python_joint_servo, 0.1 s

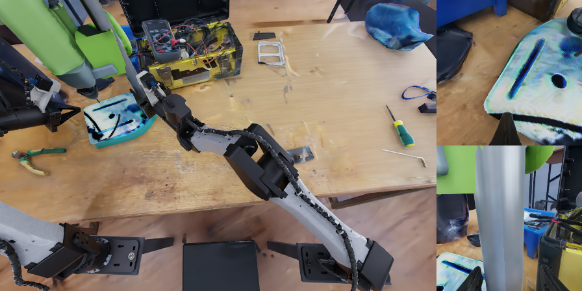R joints 51 165 123 50 2 0, 469 260 112, 65 75 15, 76 -65 0, 57. L joints 40 117 76 -31 51 67, 406 477 70, 64 -47 -60, -59 -81 1, 0. Camera 61 -2 557, 43 2 -90, 3 -100 -1
right.servo_j([0.885, 2.876, 2.154, 0.873, 0.029, -0.002])
right.gripper.move(0.057)
left.servo_j([0.692, 2.049, 1.326, -0.539, 0.889, 1.171])
left.gripper.move(0.000)

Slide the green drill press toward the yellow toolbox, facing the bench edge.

right.servo_j([0.889, 2.940, 2.267, 0.788, 0.033, 0.000])
left.servo_j([0.722, 2.086, 1.409, -0.713, 0.888, 1.303])
